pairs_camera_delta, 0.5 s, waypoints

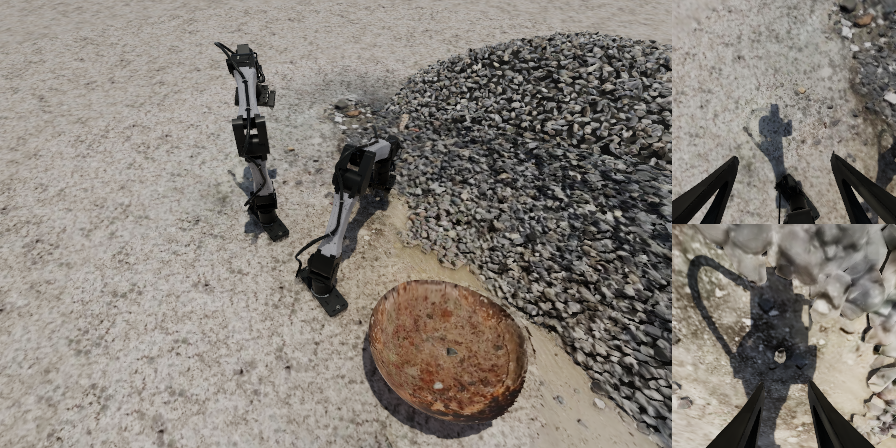R 166 -115 1491, 4 59 81, 93 27 -24, 42. L -280 -424 1407, 3 23 97, 100 5 -4, 92. Camera 1087, 0 -66 -75

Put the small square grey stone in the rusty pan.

R: position x=+3 y=+11 z=+35 rotation rx=+0.9 ry=-0.1 rz=-1.2 grip=+1 | L: position x=+0 y=+0 z=+0
